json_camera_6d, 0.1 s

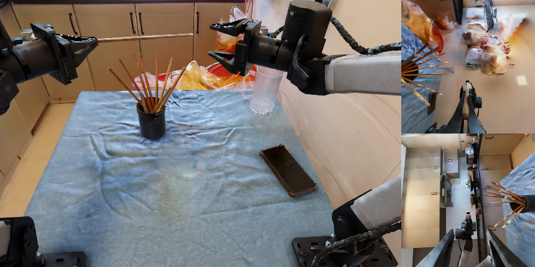R 31 -203 564, -89 -32 33, -3 76 65, 56. L -220 -184 520, 63 -49 61, 5 -75 -66, 6. Camera 544, 4 -73 -68
{"right": {"position": [0.031, -0.203, 0.564], "rotation": [0.463, -0.567, 0.681, -0.030, 0.758, 0.651], "gripper": 0.056}, "left": {"position": [-0.220, -0.184, 0.520], "rotation": [-0.776, -0.442, 0.450, 0.049, -0.754, -0.655], "gripper": 0.006}}

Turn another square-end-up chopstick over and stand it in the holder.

{"right": {"position": [0.009, -0.213, 0.566], "rotation": [0.438, -0.585, 0.683, -0.038, 0.747, 0.664], "gripper": 0.056}, "left": {"position": [-0.219, -0.183, 0.516], "rotation": [-0.765, -0.449, 0.462, 0.038, -0.747, -0.663], "gripper": 0.000}}
